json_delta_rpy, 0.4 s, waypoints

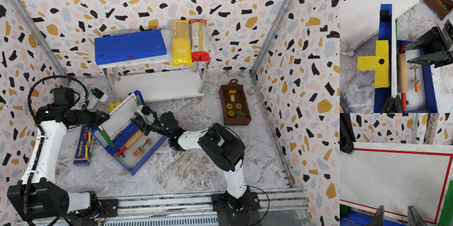R 354 123 166, 47 88 -4, 88 -47 -2, 32. L 320 225 235, 41 -59 -70, -66 -72 22, 5. Camera -121 -12 949, 53 -3 -85, -5 -100 0

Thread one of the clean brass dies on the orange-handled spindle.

{"right": {"position": {"x": 0.0, "y": 0.0, "z": 0.3}, "rotation": {"roll": 0.0, "pitch": -0.1, "yaw": 0.0}, "grip": 0.35}, "left": {"position": {"x": -2.5, "y": -2.2, "z": -5.9}, "rotation": {"roll": 0.1, "pitch": 0.7, "yaw": 0.1}, "grip": 0.00}}
